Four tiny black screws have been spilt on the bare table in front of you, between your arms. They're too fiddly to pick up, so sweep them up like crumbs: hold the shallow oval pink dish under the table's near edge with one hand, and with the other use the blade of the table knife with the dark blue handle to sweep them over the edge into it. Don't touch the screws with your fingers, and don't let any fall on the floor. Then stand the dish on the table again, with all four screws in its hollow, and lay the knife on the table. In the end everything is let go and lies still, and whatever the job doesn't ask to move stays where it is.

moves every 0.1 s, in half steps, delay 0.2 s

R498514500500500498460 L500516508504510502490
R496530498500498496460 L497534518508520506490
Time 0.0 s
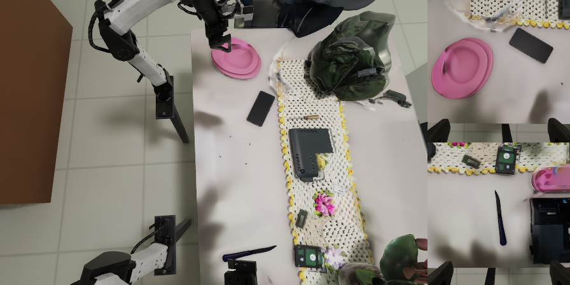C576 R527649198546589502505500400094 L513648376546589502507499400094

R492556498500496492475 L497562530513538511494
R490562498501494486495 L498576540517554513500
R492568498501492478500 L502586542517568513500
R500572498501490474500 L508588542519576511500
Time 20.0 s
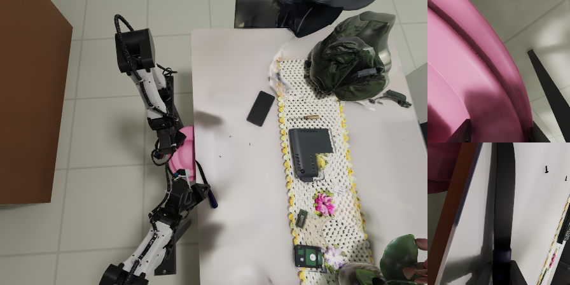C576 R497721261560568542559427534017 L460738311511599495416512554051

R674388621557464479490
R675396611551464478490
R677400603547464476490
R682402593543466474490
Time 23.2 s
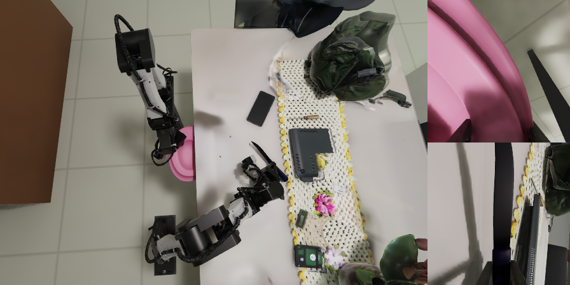C576 R562717284547548574544415527017 L460738311511599495416512554051

R500492502
R500492502
R500494500
R500494500
R500494500
R500494502
R500494500
hold
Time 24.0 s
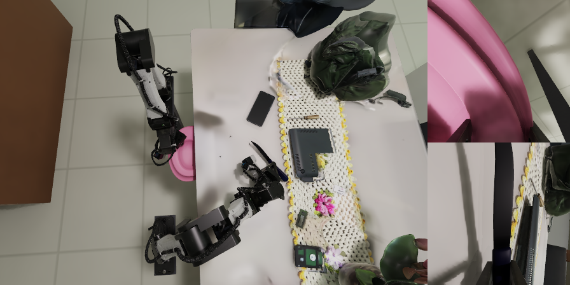C576 R562717284547548574544414528017 L460738311511599495416512554051

hold
hold
R498504500
hold
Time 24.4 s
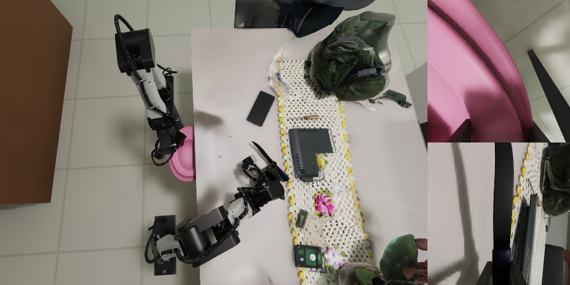C576 R562716284547547574543414527017 L460738311511599495416512554051

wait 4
R477516489499504530490
R453530478499508558490
R443524471502512572490
R444514465504514576490
R458506466505516570490
R466502468505514564490
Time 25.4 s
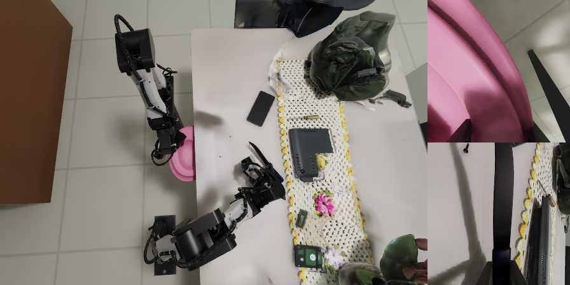C576 R557717282539556573560424526017 L460738311511599495416512554051

R491524482504512542490
R512546493503508526490
R514562499499506518490
R508582498497504518490
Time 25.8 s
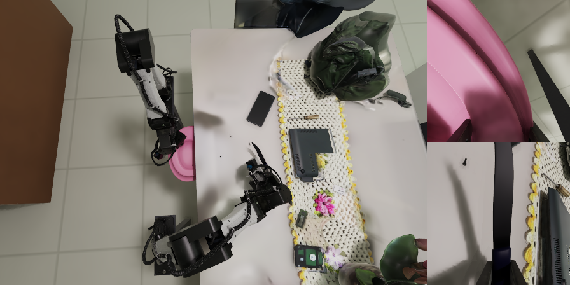C576 R556714279531560573575437520017 L460738311511599495416512554051

R498576494495504518490
R492566492495504516490
R489564487495504518490
R487564487495504518490
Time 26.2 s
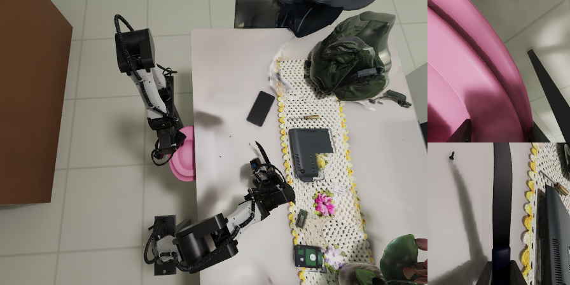C576 R559716280531560574575437519017 L460738311511599495416512554051

R485540489495498514490
R484514491494494508490
R496490504497482482490
R509468518500470458490
R517458529503462440490
R524452537507458430490
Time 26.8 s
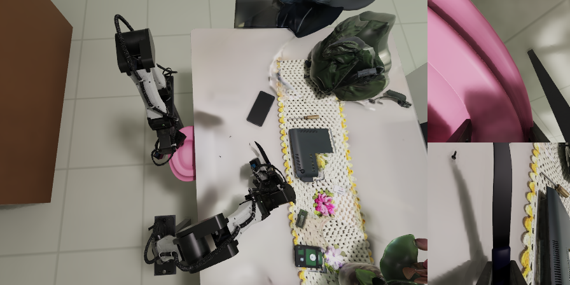C576 R559716281530559575573435522017 L460738311511599495416512554051

R526458541508458428490
R524468545507460430490
R522500541507468444490
R520528535504476458490
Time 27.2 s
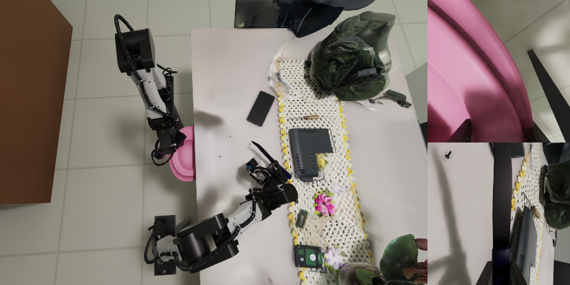C576 R562709284532550581550419530017 L460738311511599495416512554051

R517552527501486478490
R513562521498492494490
R507544514
R501526512
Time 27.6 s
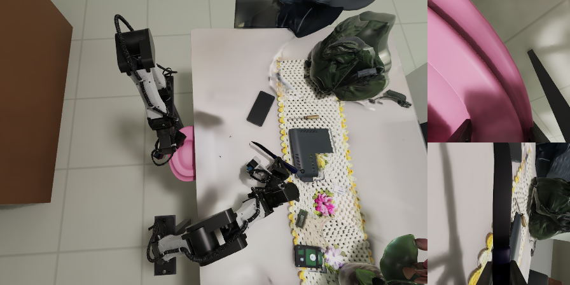C576 R566711288532541585528410533017 L460738311511599495416512554051

R498516510
R498514510
R496516510
R496516508
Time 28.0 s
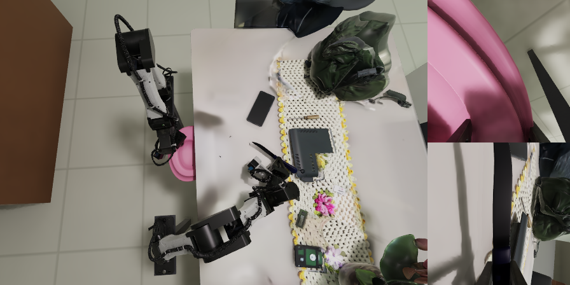C576 R567715289531542585528410534017 L460738311511599495416512554051

R496512506
R498506504
hold
hold
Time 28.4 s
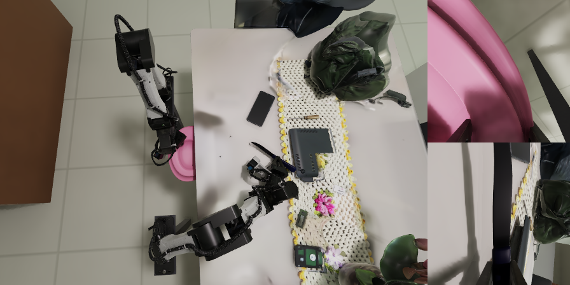C576 R566717290530542586527410534017 L460738311511599495416512554051

hold
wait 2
R514496493498518494490 L504500500496508500490
R527492485495536488490 L508502500492518500490
R527492479491548486490 L512502501488526501490
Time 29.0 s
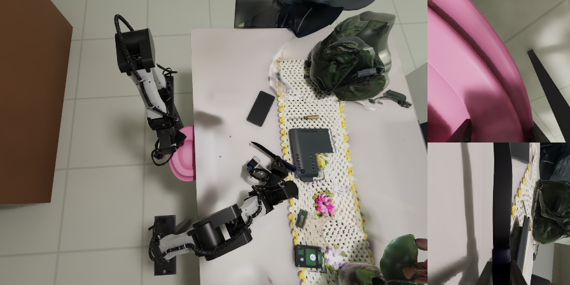C576 R567716290530541586526410534017 L460738311511599495417512554051

R521492473491556488490 L514500493484532501490
R519476473491556486490 L513494479478536501490
R521454475495556482490 L511492473476536503490
R513460483495544484490 L507490472480528503490
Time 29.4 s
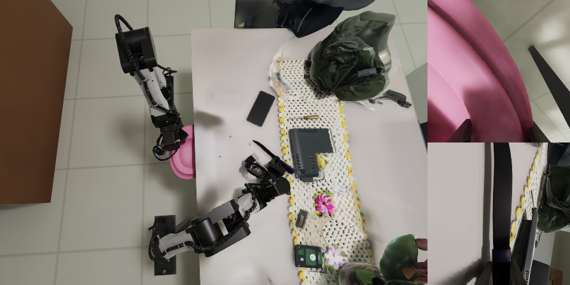C576 R567721290544544578527410535017 L461740315510599494422512561051

R503478486497534488490 L503490474482520501490
R505482482498526492490 L497490474486514501490
R507482476498522496490 L497490478488508501490
R509484474498518498490 L497490480488506501490
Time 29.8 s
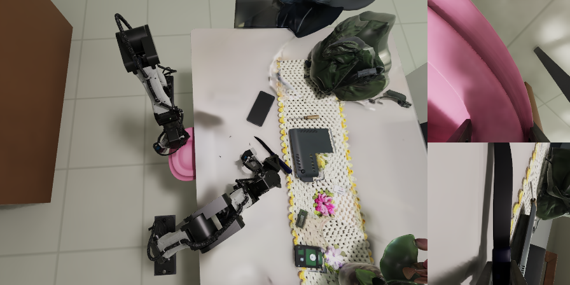C576 R566719292556543571526410534017 L463741314508599488429514569051

R507484474498516498490 L497490480488504501490
R507484474498516498490 L499490484490502502490
R505484476498514498490 L498494490494502502490
R507484480498512498490 L498498496
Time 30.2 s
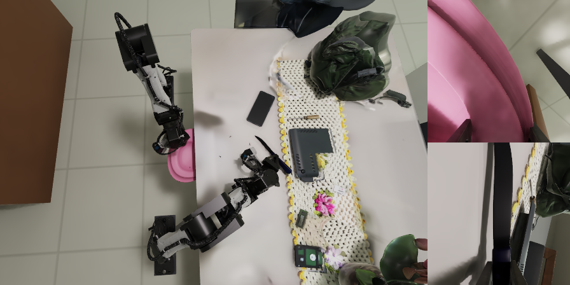C576 R566719292558543569527410533017 L463740312508599485431516570051

R507486486500508498490
R504488494
R502490498
R500492500
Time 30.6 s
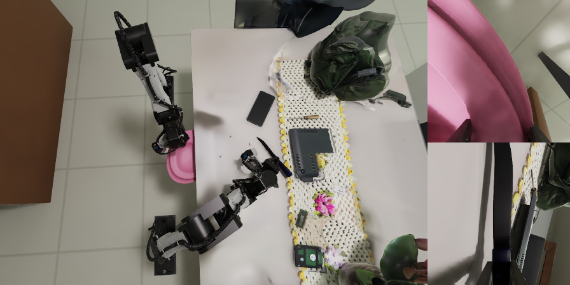C576 R567718289562543565528410533017 L462739311507598483432517571051

R500496500
hold
hold
hold
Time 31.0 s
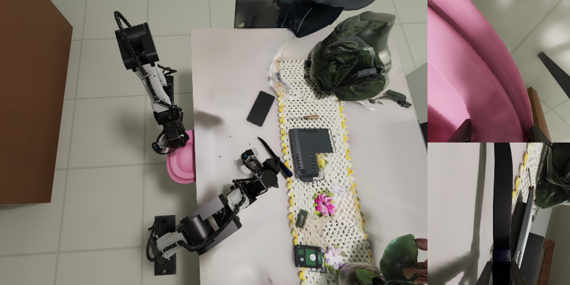C576 R567717289563543565528410533017 L462739311507598483431517571051

R484518493492496504490
R469534486484494509490
R461536482482494509490
R463532480482494507490
R461532476484494505490
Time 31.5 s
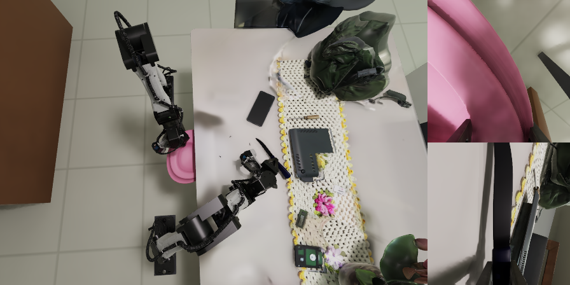C576 R565719288562545564530411534017 L462739311507598483431517571051

R457532474486494505490
R449530469488496503490
R445526469490498502490
R446524467490498500490
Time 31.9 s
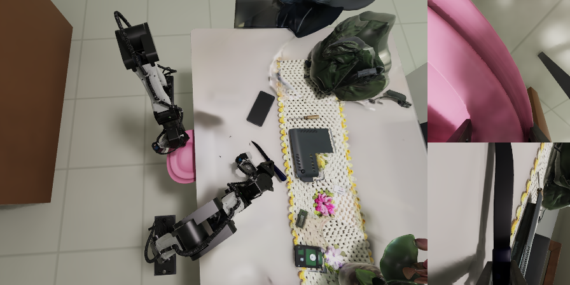C576 R560719284561548563531412537017 L462739311507598483431517571051

R446522467492500500490
R447518469492502498490
R447516469492504498490
R449516469490506498490
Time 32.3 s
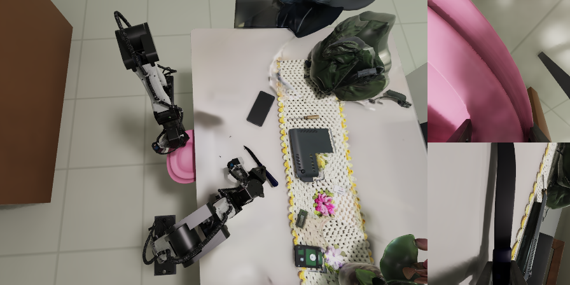C576 R551720279561549563533413536017 L462739311507598483431517571051

R450516467492510498490
R452514468492512498490
R452516466492514498490
R452516464492518498490
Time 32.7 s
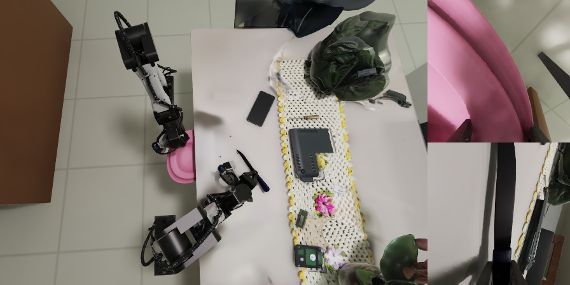C576 R543720274563549560534413536017 L462739311507598483431517571051

R452516462492520498490
R452516462492522500490
R454516460492524500490
R454518458492528500490
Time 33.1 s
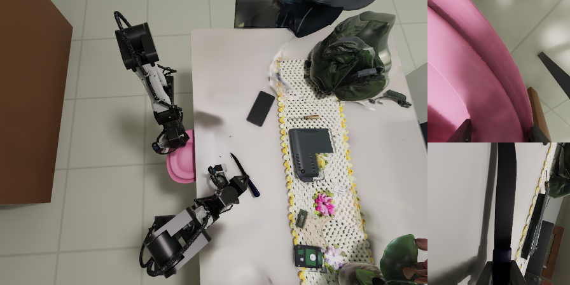C576 R534719270568548555535413534017 L462739311507598483431517571051

R452518456490530500490
R452518456490530502490
R450520454488532501490
R452522454488534501490
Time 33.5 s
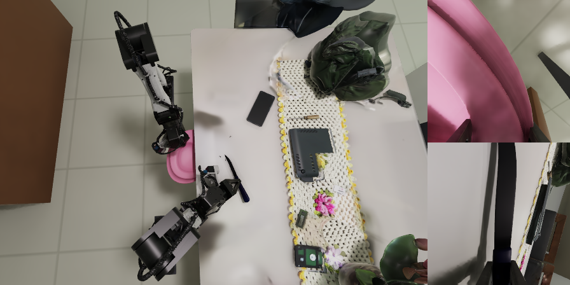C576 R527719266573548549538412530017 L462739311507598483431517571051

R450522454488534501490
R450524452486534501490
R450524452484532503490
R450522458486530501490
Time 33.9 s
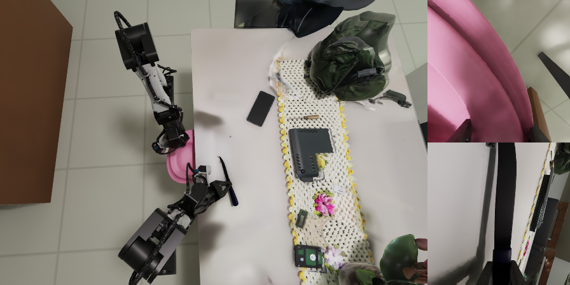C576 R516719263579547539540412526017 L462739311507598483431517571051

R450518464486528501490
R450518467486524501490
R451516470486520499490
R455514472486516499490
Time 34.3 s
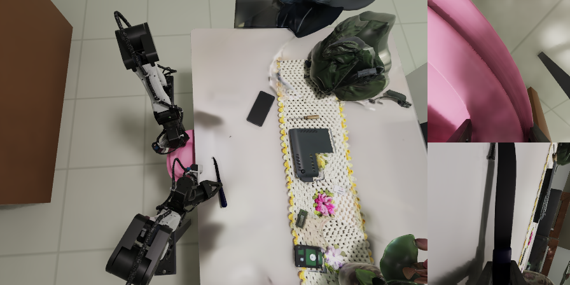C576 R507719263582548532543412522017 L462739311507598483431517571051

R457512476484512499490
R455512476484506499490
R451514476482500497490
R453510478484496495490
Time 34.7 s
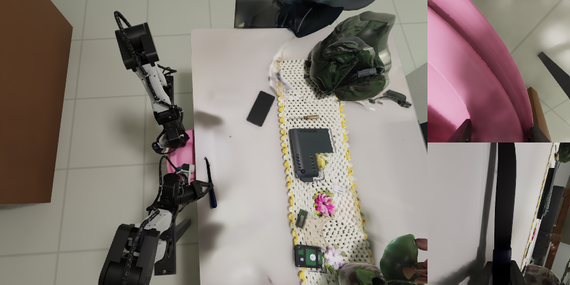C576 R499719262582549531544413521017 L462739311507598483431517571051

R457504480484494495490
R465502474478494493490
R469500470475494489490
R481480473479500487490
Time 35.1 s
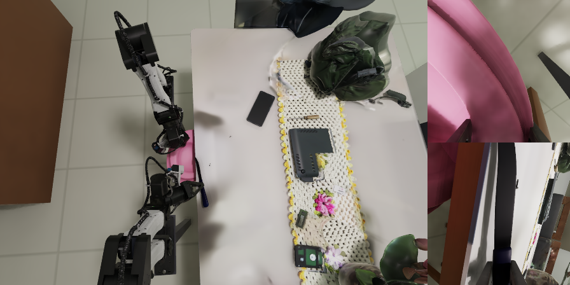C576 R489720263579550536544413524017 L462739311507598483431517571051

R491458478485506485490
R502430496501510488490
R504418508511510489490
R508442500503508488490
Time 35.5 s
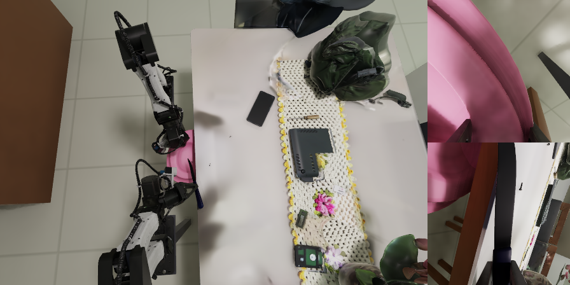C576 R484718261578551537543414529017 L462739311507598483431517571051

R508470492493506488490
R509492486487504489490
R509494488487504489490
R508492492489504489490
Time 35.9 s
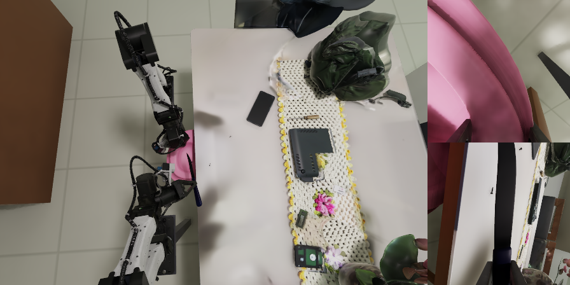C576 R483709264579548539543412520017 L462739311507598483431517571051

R506492494490504490490
R506492496492502492490
R504496496494502494490
R502498496496500496490
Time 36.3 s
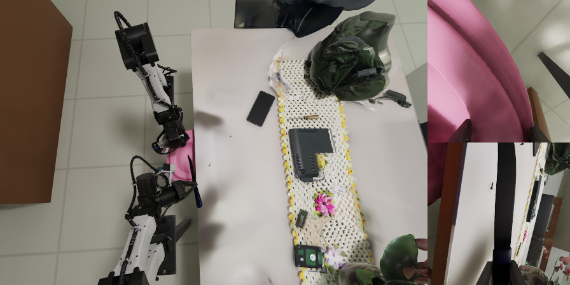C576 R484708263580547537541412522017 L462739311507598483431517571051

hold
hold
hold
hold
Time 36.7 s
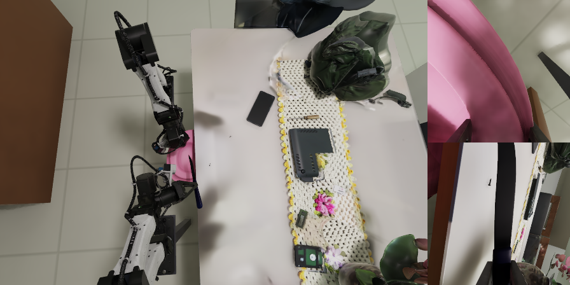C576 R484708262581546536540411523017 L462739311507598483431517571051

R524498507502504498490 L505500488500506500490
R549494512506508498490 L509500476500512500490
R588494504512522497490 L509500476500510500490
R610498493516528497490 L507498474500508500490
R603516491514524499490 L505496478498506500490
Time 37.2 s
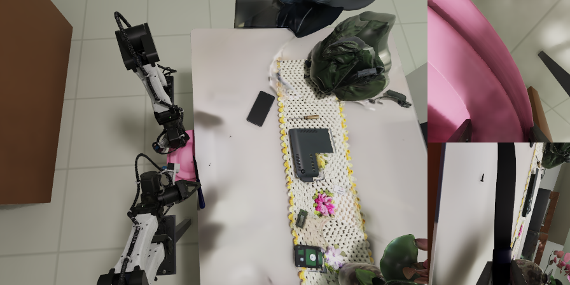C576 R490706262584544531539410520017 L463740311507598483433517572051

R584522498516518499490 L503496482
R550548498508506502490 L501498484
R529570489502500506490 L501498484
R503564482494496510490 L501498486
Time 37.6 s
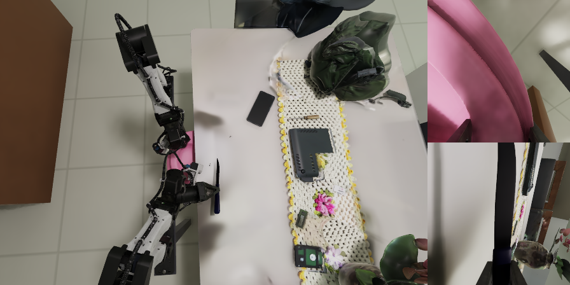C576 R506708258590541515540409512017 L463740310507598483434517573051

R487546481491496512490 L498500492
R470522493495494512490 L498500496
R459526486491494516490
R451524486491496514490
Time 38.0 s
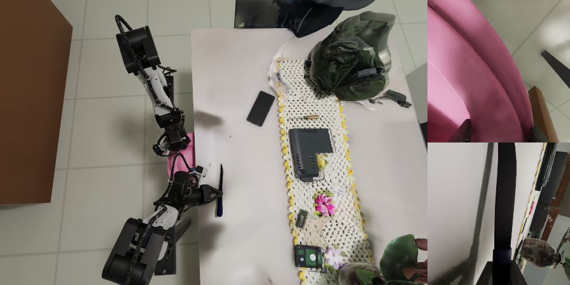C576 R509718254589544509542411516017 L464739309507598483435518574051

R451522480489500511490
R451522476490502510490
R453522472490502510490
R454522468488504509490
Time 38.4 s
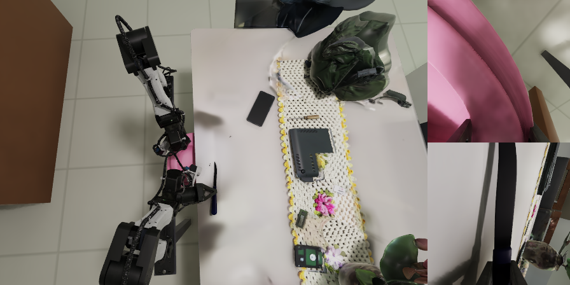C576 R502718256588546512544411516017 L464739308507598483435518574051

R456522466488504509490
R458520466488506509490
R460520462488506507490
R462518462488508507490
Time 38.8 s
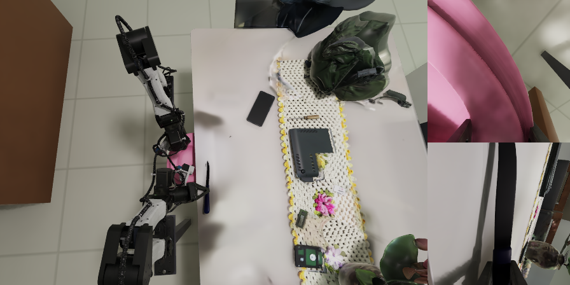C576 R495718257587547513545412515017 L464739308507598482435518574051

R462516460486508505490
R464512460486508505490
R464510458486510503490
R466500460488508501490
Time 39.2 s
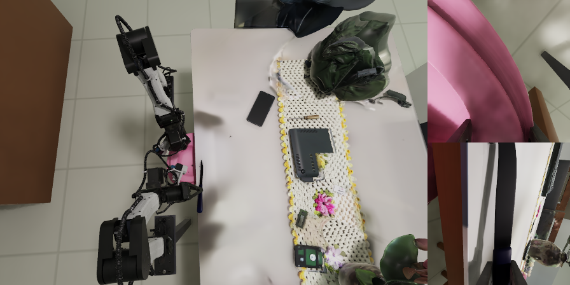C576 R488719258587548513546412514017 L464739308507598482435518574051

R468490466490508498490
R473478473488502495490
R481468479484496493490
R502452496484490493490
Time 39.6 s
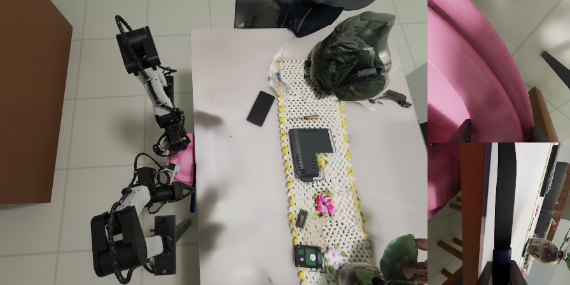C576 R481717258587547514545412515017 L464739308507598482435518574051

R521438517486484495490
R536444536494480496490
R548462548500480496490
R552486543498480496490
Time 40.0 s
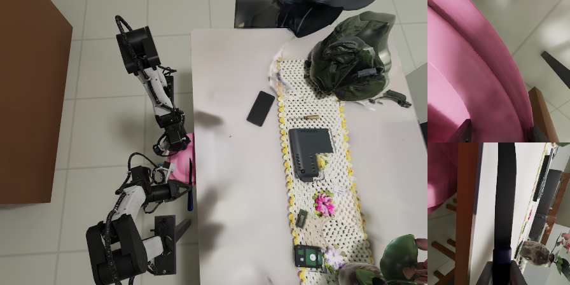C576 R480711261587546518543412519017 L464739308507598482435518574051

R552498537496478496490
R550494544500476498490
R547492554506474500490
R551490567510468502490
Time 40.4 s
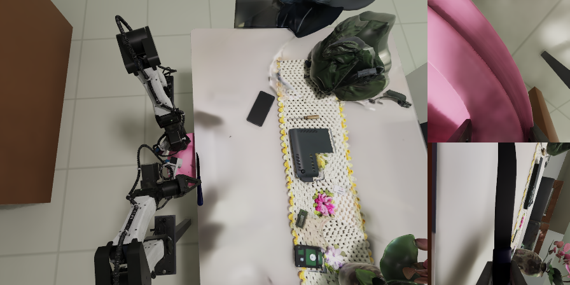C576 R488707265587545522540411522017 L464739308507598482435518574051

R553490573512464501490
R566488585512456499490
R573488596512450499490
R591496601510446498490
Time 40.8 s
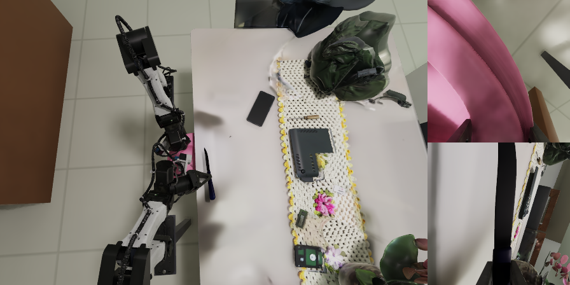C576 R499707271585544529538411525017 L464739308507598482435518574051

R601494611510444498490
R612484624514444497490
R616474630520446495490
R616476622522452493490
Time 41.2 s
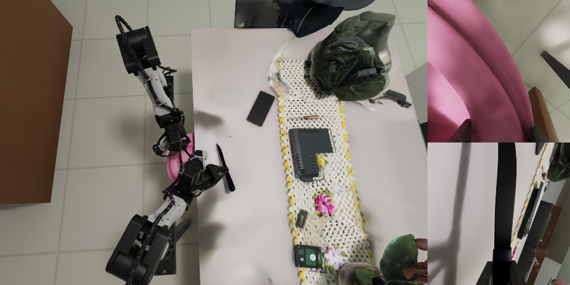C576 R517712279579549537538414534017 L464739308507598482435518574051

R615486610520458491490
R584512578516472493490
R556530549512484495490
R519520529510486496490
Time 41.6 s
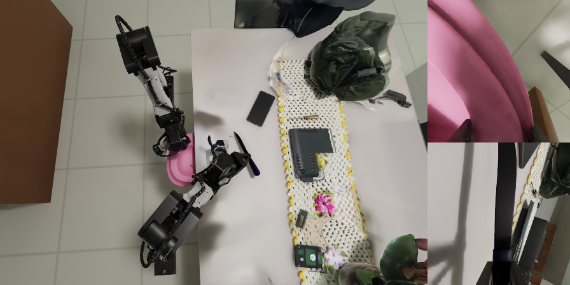C576 R539714292574547548534412534017 L464739308507598482435518574051

R507498524512486495490
R499490520510486496490
R499490518510488496490
R499490516510488496490
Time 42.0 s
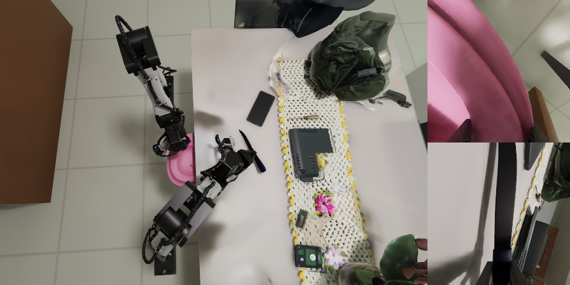C576 R544718295574547549533412533017 L464739308507598482435518574051

R499490516510488496490
R499490516508488496490
R499490512508492496490
R500490508506494496490
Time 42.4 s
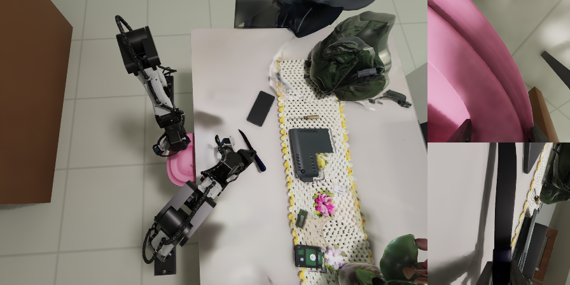C576 R544718296573546551532411533017 L464739308507598482435518574051

R500494504
hold
R498504496
R498506496
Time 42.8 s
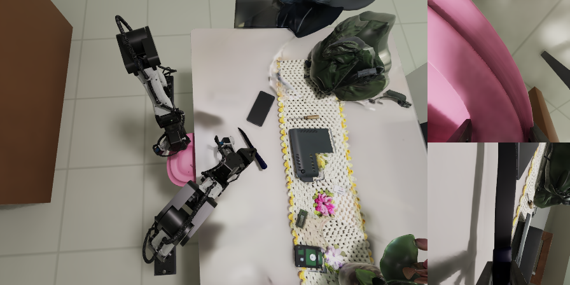C576 R544717298572542555529410531017 L464739308507598482435518574051

R498508496
R498508496
R498506496
R498504496
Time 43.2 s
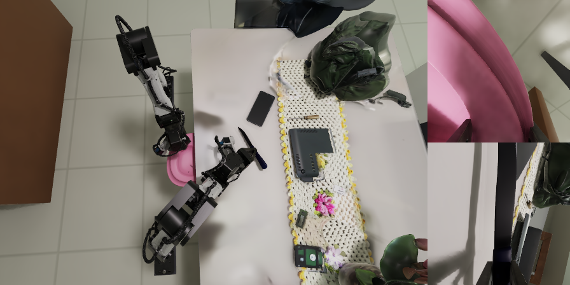C576 R544716298572542556529409531017 L464739308507598482435518574051

R498504496
R498502496
hold
hold
hold
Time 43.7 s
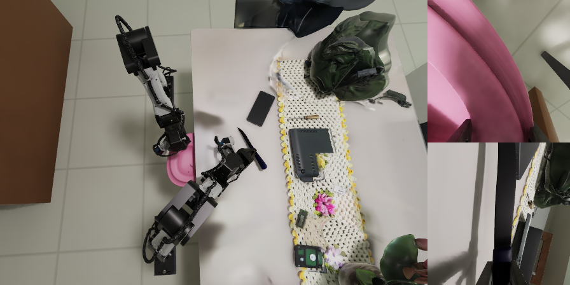C576 R544717298572542556529410531017 L464739308507598482435518574051

hold
R489514485492500504490
R475528473482500507490
R468530468480498509490
R463524472482498507490
R458524466482498507490
R454524466482500507490
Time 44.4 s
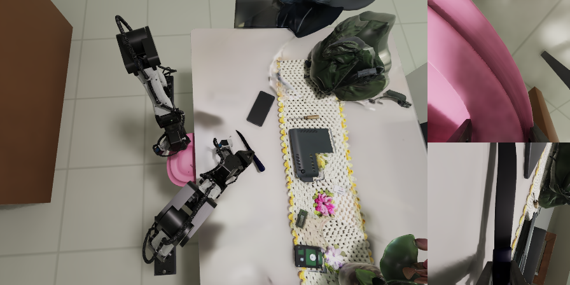C576 R542719295571545555531411533017 L464739308507598482435518574051

R446522463482500505490
R442520463484500503490
R438520461484500501490
R438520461486502501490
